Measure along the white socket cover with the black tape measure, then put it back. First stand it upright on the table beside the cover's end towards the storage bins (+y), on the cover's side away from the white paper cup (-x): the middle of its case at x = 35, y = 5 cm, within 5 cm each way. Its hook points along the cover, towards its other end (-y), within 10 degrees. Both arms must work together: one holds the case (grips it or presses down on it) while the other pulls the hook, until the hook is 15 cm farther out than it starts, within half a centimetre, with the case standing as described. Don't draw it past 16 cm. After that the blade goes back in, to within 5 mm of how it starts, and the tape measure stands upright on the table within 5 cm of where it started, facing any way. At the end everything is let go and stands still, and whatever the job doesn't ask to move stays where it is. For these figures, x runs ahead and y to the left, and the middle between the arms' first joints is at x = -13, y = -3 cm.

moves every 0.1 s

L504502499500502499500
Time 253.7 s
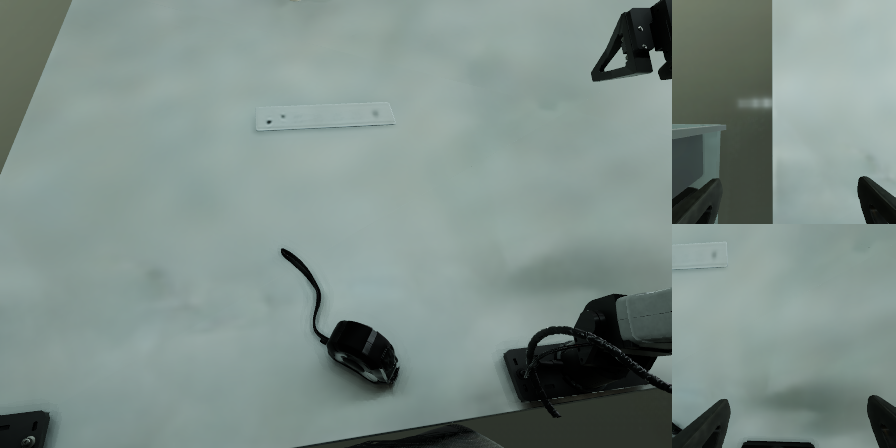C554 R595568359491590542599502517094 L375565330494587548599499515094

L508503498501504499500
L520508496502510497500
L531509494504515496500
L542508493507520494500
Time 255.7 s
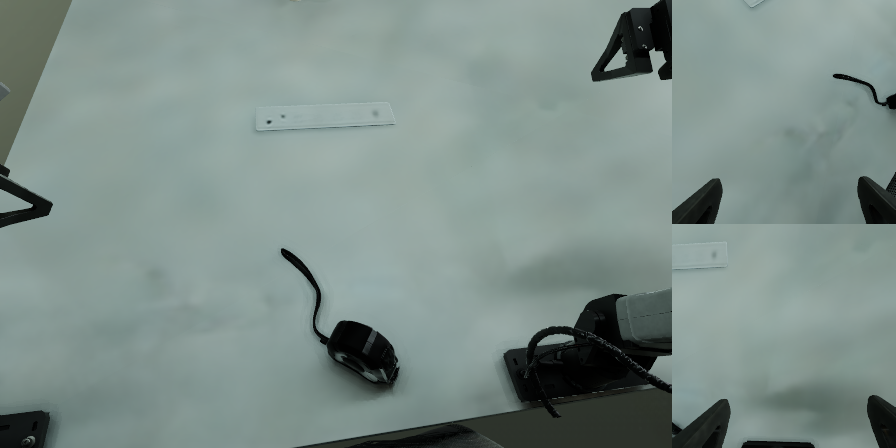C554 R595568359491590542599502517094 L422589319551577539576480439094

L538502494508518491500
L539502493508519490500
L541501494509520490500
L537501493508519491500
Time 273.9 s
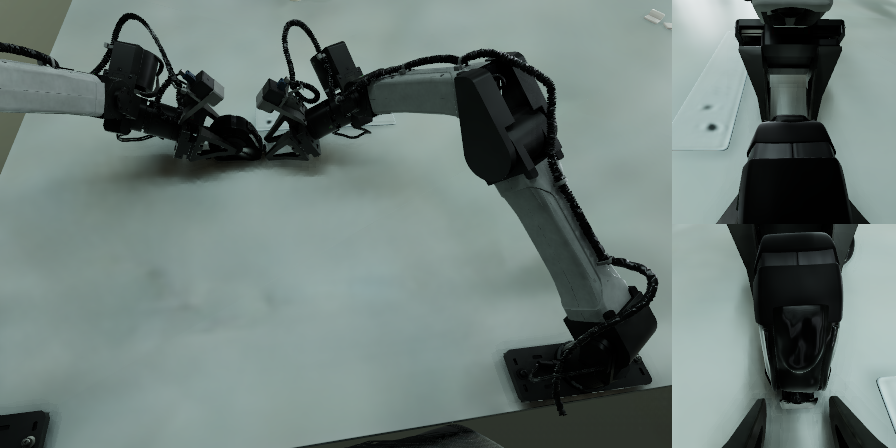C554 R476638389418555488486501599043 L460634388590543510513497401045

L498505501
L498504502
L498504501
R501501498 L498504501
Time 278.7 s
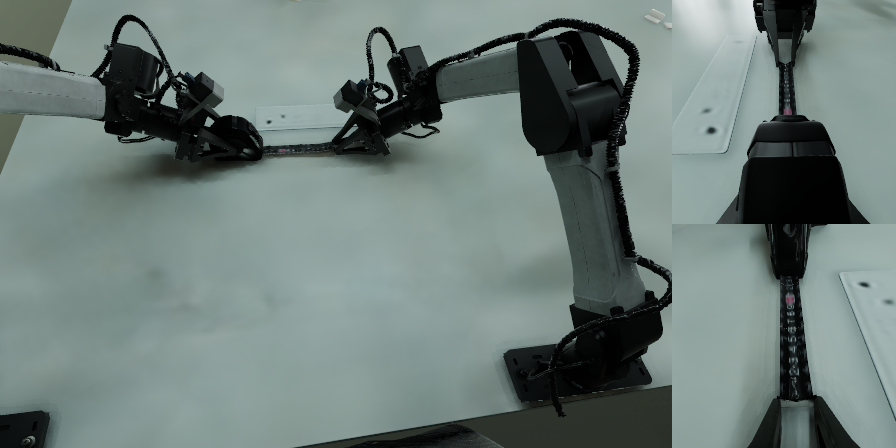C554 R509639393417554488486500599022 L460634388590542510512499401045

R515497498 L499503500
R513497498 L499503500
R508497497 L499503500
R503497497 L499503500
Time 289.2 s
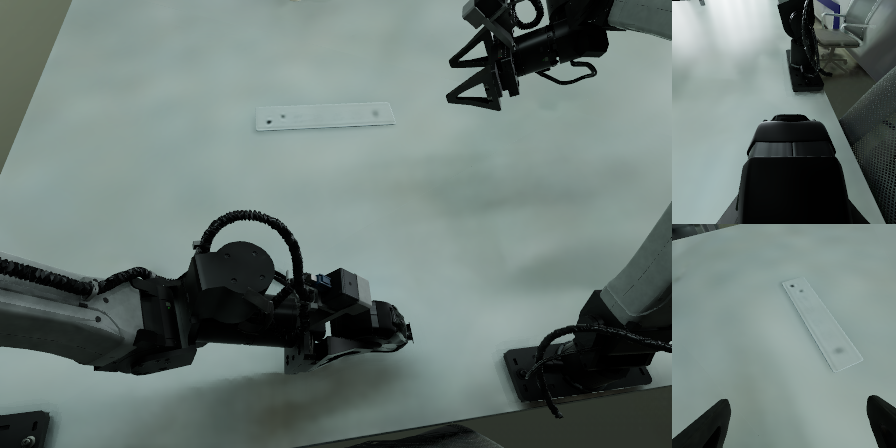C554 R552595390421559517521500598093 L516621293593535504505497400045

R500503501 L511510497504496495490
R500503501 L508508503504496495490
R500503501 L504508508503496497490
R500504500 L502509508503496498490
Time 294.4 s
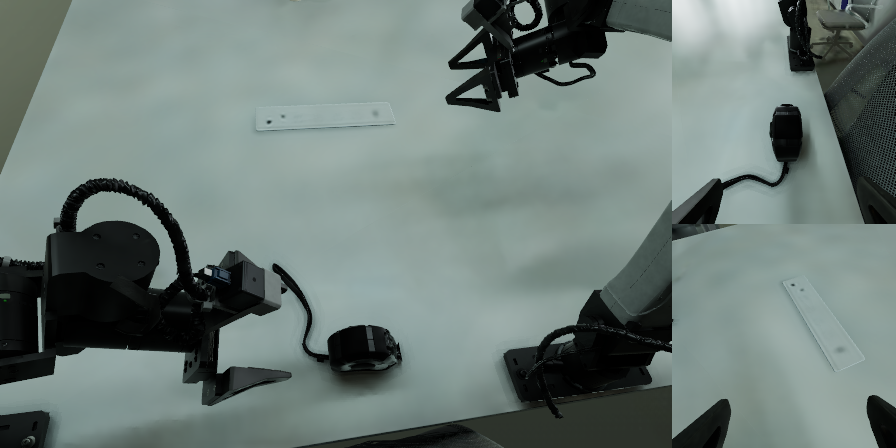C554 R552596390421559516521501598093 L491607289589544508509499400093

L500495500
L500497500
hold
hold
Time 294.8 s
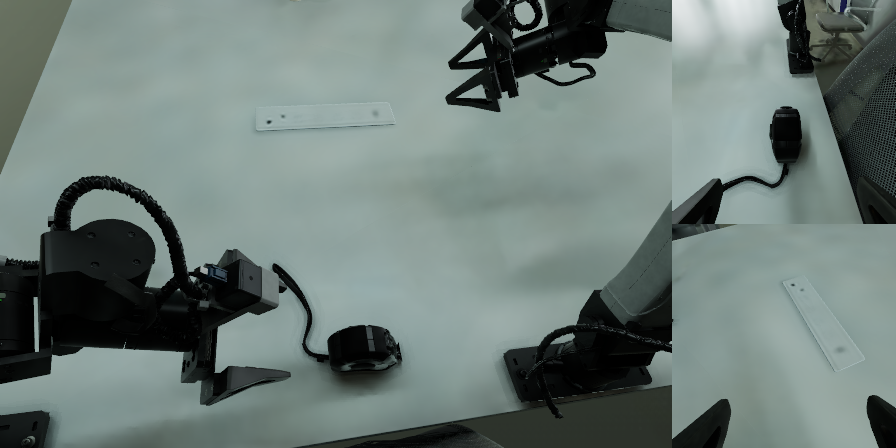C554 R552596390421559516521501598093 L490607289590543508509500400093

hold
hold
hold
hold
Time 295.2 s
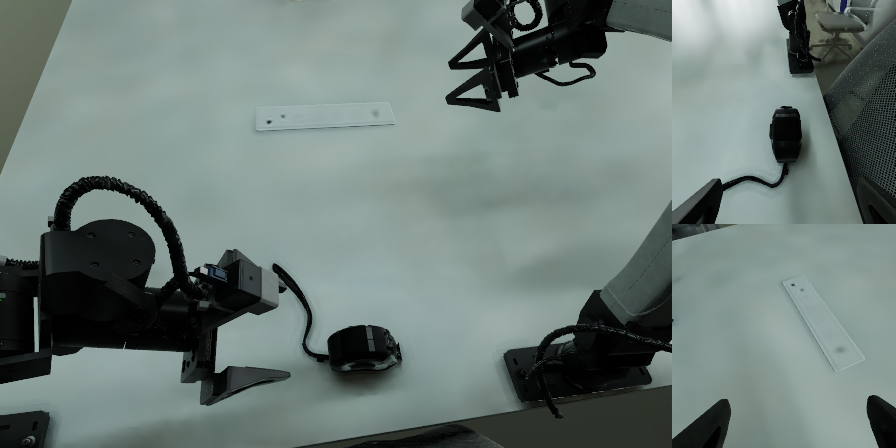C554 R552596390421559516521501598093 L490607289590543508509500400093

hold
hold
hold
hold
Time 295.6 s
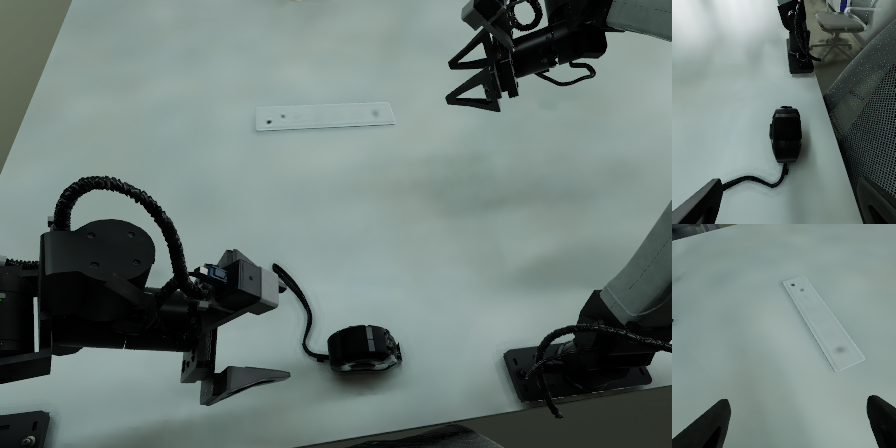C554 R552596390421559516521501598093 L490607289590543508509500400093

hold
hold
hold
hold
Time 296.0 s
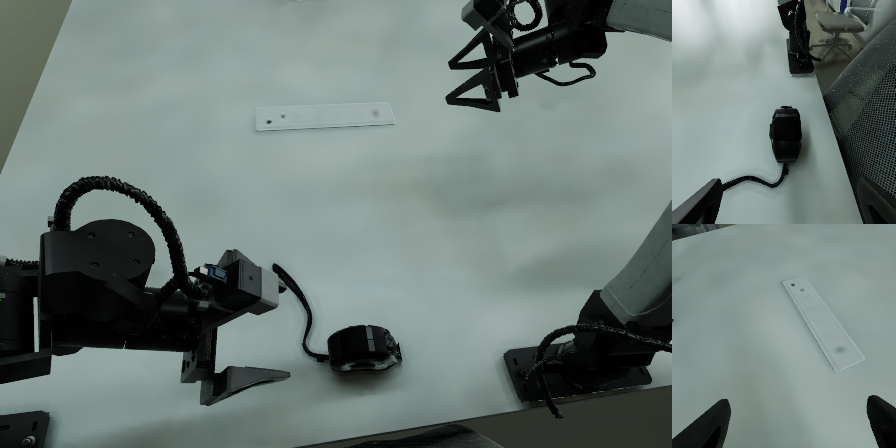C554 R552596390421559516521501598093 L490607289590543508509500400093

done
